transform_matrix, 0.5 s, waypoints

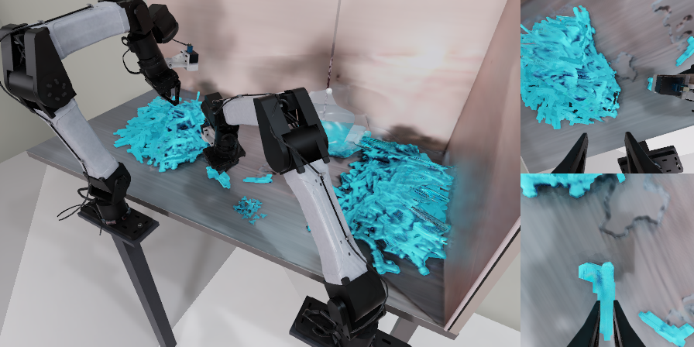R 267 163 45, 18 30 -94, 89 -45 3, 16. L 276 326 229, 33 2 -94, -37 -92 -15, 42. Camera -314 -297 602, 68 39 -62, 50 -87 0
right matrix: 0.415 0.891 0.182 0.267 0.839 -0.452 0.302 0.163 0.352 0.028 -0.936 0.045; gripper: 0.016
left matrix: 0.868 -0.374 0.328 0.276 -0.401 -0.916 0.017 0.326 0.294 -0.146 -0.945 0.229; gripper: 0.042

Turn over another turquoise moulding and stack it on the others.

right matrix: 0.431 0.882 0.191 0.266 0.834 -0.470 0.289 0.161 0.344 0.035 -0.938 0.037; gripper: 0.002
left matrix: 0.867 -0.374 0.328 0.276 -0.401 -0.916 0.016 0.326 0.294 -0.145 -0.945 0.229; gripper: 0.044
